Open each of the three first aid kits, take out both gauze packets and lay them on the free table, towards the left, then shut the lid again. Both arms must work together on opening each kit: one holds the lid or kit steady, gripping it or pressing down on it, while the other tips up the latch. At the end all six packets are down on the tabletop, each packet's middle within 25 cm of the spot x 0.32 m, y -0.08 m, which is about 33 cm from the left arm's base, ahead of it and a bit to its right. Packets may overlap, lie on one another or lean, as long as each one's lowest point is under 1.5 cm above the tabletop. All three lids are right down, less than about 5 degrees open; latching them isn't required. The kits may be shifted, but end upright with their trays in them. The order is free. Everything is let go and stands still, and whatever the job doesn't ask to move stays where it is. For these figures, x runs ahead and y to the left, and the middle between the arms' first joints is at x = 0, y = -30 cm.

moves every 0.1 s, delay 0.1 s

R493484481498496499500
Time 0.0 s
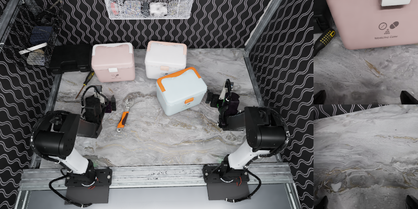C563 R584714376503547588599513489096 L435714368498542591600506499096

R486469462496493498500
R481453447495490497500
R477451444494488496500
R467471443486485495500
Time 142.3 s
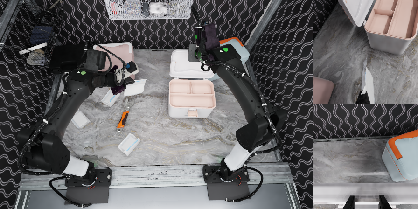C563 R545653389501566576600501498030 L474670362568563539535520408001

R499504465524501498500 L419517527509466506500
R499509460514501498500 L419515524510467506500
R499513456504501499500 L418513523511467506500
R499521451496501499500 L417514520510466508500
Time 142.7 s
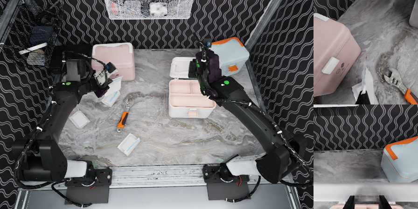C563 R545653376501546589600501498030 L448679368546564562562527426001

R499528446492501500500 L416514517509466509500
R500538442489501500500 L417515514508465511500
R501547442486501500500 L417516512508465511500
R503558447485502499500 L440522507507472510500
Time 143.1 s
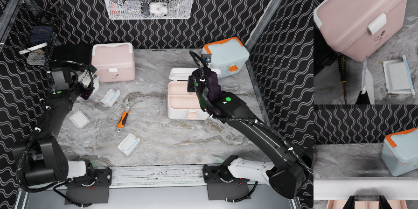C563 R543657362500546589600501499030 L423687371516564575580536452001

R504565451483502499500 L462529504506479508500
R505571459483502498500 L489535499505487507500
R507575464482502497500 L506536498505492506500
R509574471482502495500 L516532498504495501500
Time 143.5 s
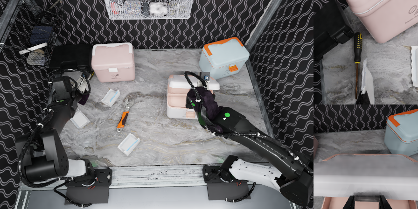C563 R542669349498552586600505499031 L413699370497563577585543468001

R510567476484502495500 L517532497502495495500
R509554482488502496500 L513537493497494489500
R507547485491501497500 L512531494497495486500
R507538488492501498500 L511522498498495484500
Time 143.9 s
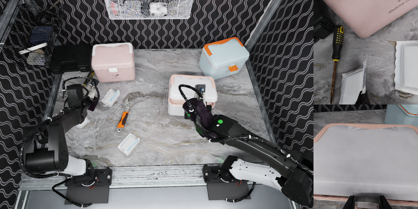C563 R543684345500559581600502499031 L420711368499565576587538469001

R506532490493501498500 L512519498498497481500
R505526492494501498500 L509512498499498486500
R504524492494501498500 L506508497500499490500
R504520492494501499500 L503507494499499495539
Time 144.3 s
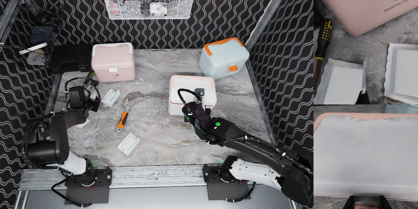C563 R543689344500560580600501498031 L423716369506565575592525471001

R504518492494501499500 L501506494498499497539
R504516492494501499500 L500505495499499498521
R504516492494501499500 L499504496
R504516492494501499500 L499504496
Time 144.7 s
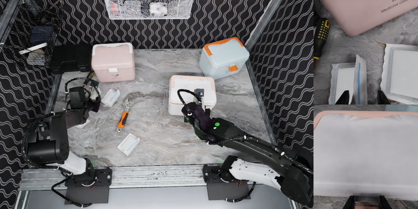C563 R543690344501560580600501498030 L424716368508565575593523471039

R504516492494501499500 L499504496
R505516492494501498500 L499504496
R504516492494501498500 L499504496
R504513492495501498500 L499482492498499496500
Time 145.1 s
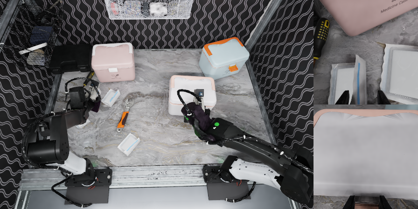C563 R543691344501561579600502498030 L424716368508565575593523471039

R504512493495500498500 L500461488497499493500
R504511493496500498500 L500439486497499491500
R504510493496500498500 L500426488498499490500
R504510493496500498500 L502455486495500492500
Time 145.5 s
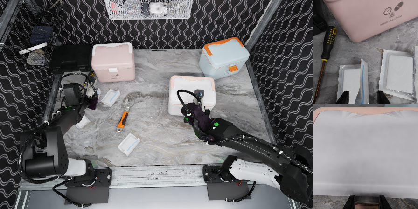C563 R543692343501562579600502497030 L424703367511564576594518471039

R504509493496500498500 L503489483492500494500
R504509493496500498500 L503513483490500496500
R504509493496500498500 L501513487492499497500
R504509493496500498500 L500507492496499498500
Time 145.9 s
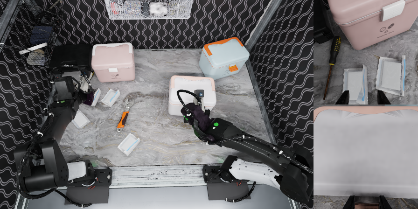C563 R543692343501562579600502497030 L424694365514565575595513470039

R504509493496499498500 L499505494497499499500
R504508494496499498500 L499503495
R504507495497499498500 L499503496
R503505495497499498500 L499502496
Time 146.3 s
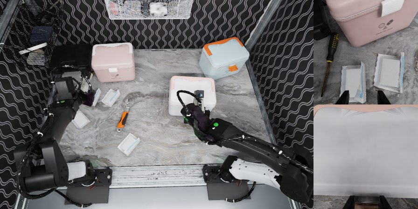C563 R544693343501562578600502497030 L424695365515567573595512470039

R503504496498499498500 L499502497
R503503496498499498500 L499502497
R503503496498499498500 L499501497
R503503497498499498500 L499501497
R503503497498499498500 L499501497
R503503496498499497500 L499501497
R503503496498499498500 L499501497
R503503497498499498500 L499501498
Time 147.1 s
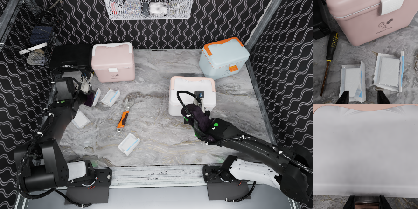C563 R544693343501563578600502497030 L424695364515567573595512470039

R503503497498499498500 L499501498
R503503497498499498500 L499500499
R503503496498499498500
R503503497498499498500 L499500499
R503503497498499498500
R503502497
R503502497498499498500
R503502497
R501495499499500499490 L515491512501492498509
R500488500500500500490 L530483525501485496509
R509487501 L544474538501479494515
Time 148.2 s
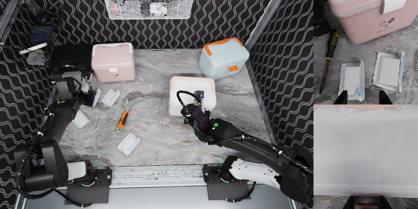C563 R544693342501563577600502497030 L427696365513568572596510473045

R518487502500499500490 L542468546502474494510
R528488503501497500490 L528474539501472494510
R537491505502497499490 L518482530500473496506
R540493505502496498490 L509490520499478497506
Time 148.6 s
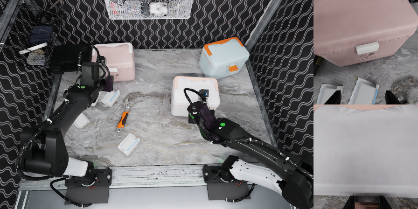C563 R549692342500565576600504497030 L444686378507566575599504488060

R539492507503494498490 L506493516499481498500
R536492507503492499490 L503495512499486499500
R535492508503491499490 L504496509500490500500
R531491508504490499490 L501498506500493501500
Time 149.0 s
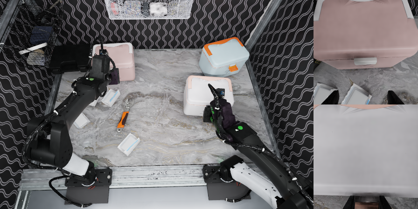C563 R566692343501566575600503496030 L447684383497566575600501504064

R528491508504489499490 L499499504500495502500
R522494508504488499490 L499499504500497502500
R518497508505489499490 L500498505
R507500507505490499490 L501498505
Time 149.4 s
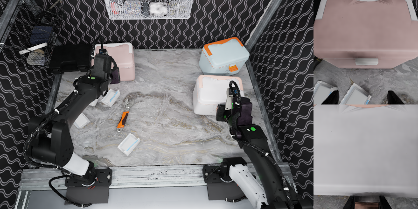C563 R578693344499567574600504497030 L447684383494567574600500508064

R499502507505491499490 L501498505
R494500506504493500490 L501498505
R494500505503494501490 L501498505
R494499503502494500516 L501498505
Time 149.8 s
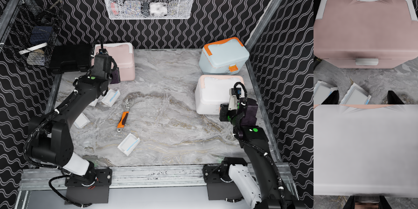C563 R581693345498565576600503501030 L447684383494567574600500508064

R494499503502494500516 L501498505
R495498503502495500512 L501498505
R497497504502496499500 L501498504
R498496504503497499500 L501499502
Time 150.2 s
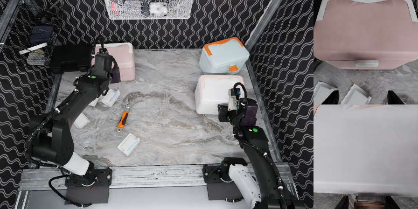C563 R579694345495565576600505503045 L447684383493567574600501508064

R498496504503497498500
R499496504503497498500
R499496504503497498500
R499486498502498498500
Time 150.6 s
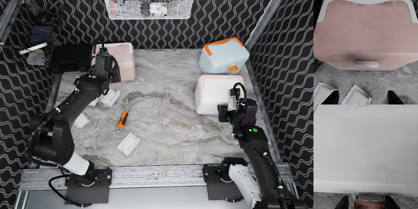C563 R579694345494565575600505503045 L447683384492566574600502509064

R499477492502499497500
R497469488502497496500
R496463487503496496500
R491469489502485496500
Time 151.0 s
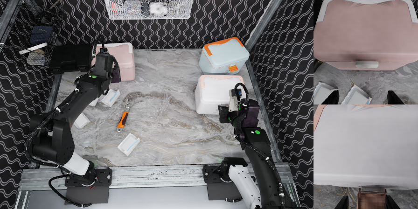C563 R579690342494565576600505504045 L447683384492567574600502509064

R487477489500475496500
R482480490500466496495
R476479491501460496495
R470479491501456497494
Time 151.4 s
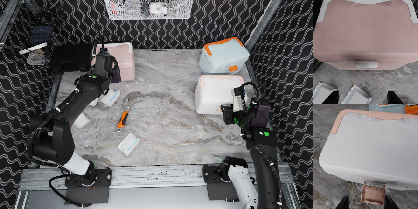C563 R578683339483565574598503520042 L447683384492567574600502509064

R468479490502455498500
R468478489504455498500
R468478487505455499500
R469478485505455500495
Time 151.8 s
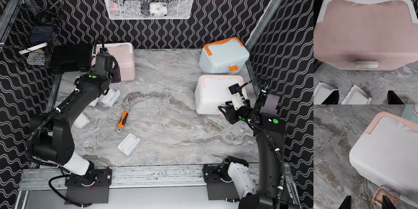C563 R571679337458568561584504554038 L447683384492567574600502509064

R471478484505456500495
R472479483504456501494
R473477481504457502500
R476480482504462502500
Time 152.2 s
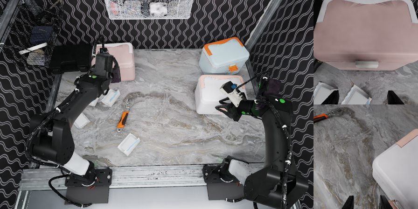C563 R566675335439569539557504582031 L447683384492567574600502509064

R477482481504467503500
R480485482503474503500
R483486484502479504500
R487487488502484504500
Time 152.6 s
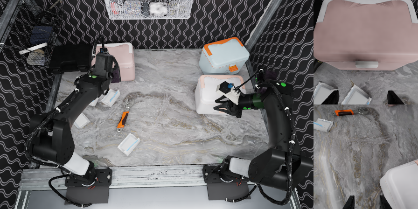C563 R562672332431569522532502595031 L447683384492567574600502509064

R489488490501488504500
R491489492501491504500
R492490493501493504500
R493491495501495504500
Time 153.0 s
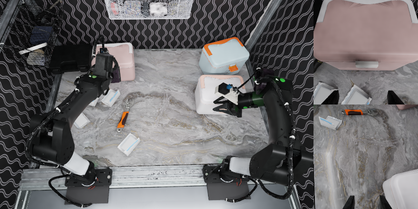C563 R561671330429569516523502597031 L447683384492567574600502509064

R494492496501496505500
R494492496501496505500
R494492496501497505500
R494492496500497504500
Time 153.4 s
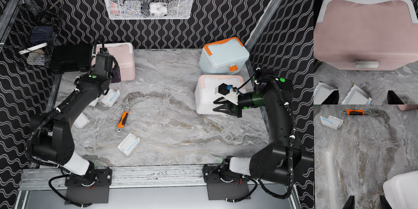C563 R561671330429569515522501598031 L447683384492567574600502509064

R494492496500497504500
R494492496500497504500
R494492497500497504500
R494492496500497504500
R494492496500497504500
R494492497500497504500
R494492496500497504500
R494492497500497504500
R494492497500497504500
R494492497500497504500
R494492496500497504500
R494492496500497504500
R495493497500498504500
R496493498500498504500
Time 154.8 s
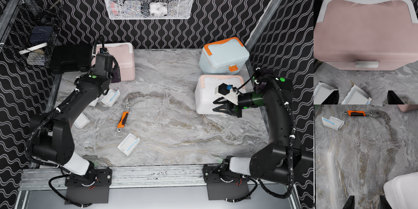C563 R560671330428568514521501598031 L447683384492567574600502509064

R496494498501498503500
R496494498501498503500
R496494498501498503500
R496494498501498503500
R496494498501498503500 L501509508
R496494498501498503500 L501518515
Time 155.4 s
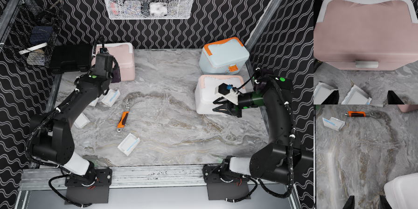C563 R560670330428568514521502598031 L447684384492566574600502509064

R496494498501498503500 L502524520
R497495498 L502522520501500499500
R498496499 L502513517
R499498499 L499506516503500498500
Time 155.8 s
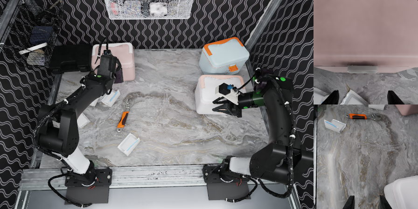C563 R560669329427566514519501598031 L449692388492568573600502508064

L498503515503500499500
L497503514
L497504510
L496504509501500500496
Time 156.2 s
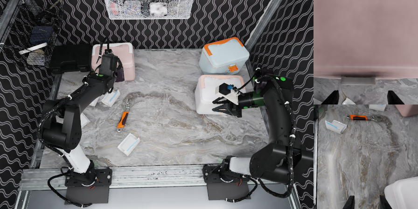C563 R559669329426566513519501598031 L449694392493567574600501508064

L496504509
L495504510
L496505509
L496503506
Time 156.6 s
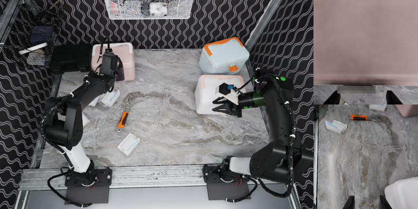C563 R559669329426566513519501598031 L449696395493567574600501508061

L496502504
L496500503
L496500503
L496500503
L496500502
L496501502
L496501502
L496501502
L496501502
L496500502
L496501501
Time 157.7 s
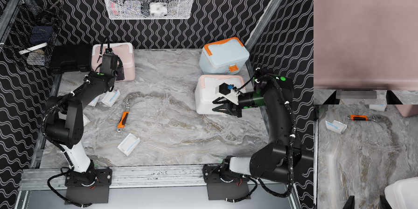C563 R559669329426566513519501598031 L449696396493566574600501508061

L498500501
hold
hold
L499501500500500500491
L499501500500500500491
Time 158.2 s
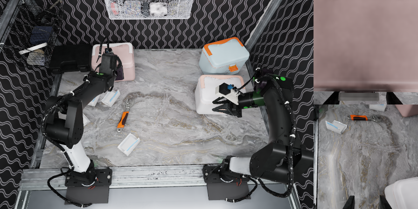C563 R559669329426566513519501598031 L448696396493566575600501508059

L499501500500500500482
L500501499500500500482
L501501499500501500482
L502501499500501500482
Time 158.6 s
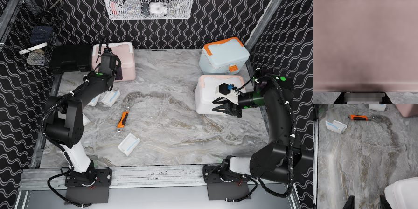C563 R559669329426566513519501598031 L448696396493566575600501509043

L502501499500501500491
L501501499500501500491
L512501498500501500491
L522501496
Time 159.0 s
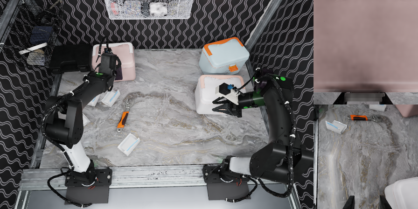C563 R559669329426566513519501598031 L448696396493566575600501509043

L531501495500502500490
L540501493
L546501491499504500490
L547501490499504500490
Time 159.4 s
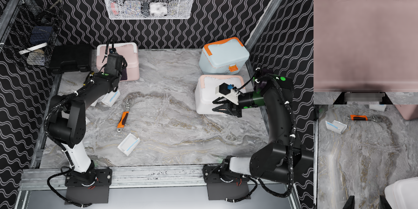C563 R559669329426566513519501598031 L455696396493565575600501509043

L548501489498503500490
L548501489498503500490
L549501486
L550501483499503501490
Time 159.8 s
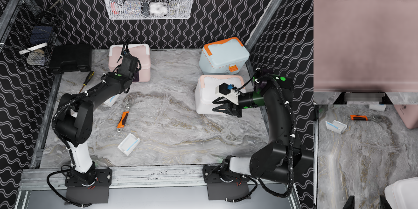C563 R559669329426566513519501598030 L470696394496566575600501504043

L550502477
L550501474499503501490
L550501472499503501490
L549501472
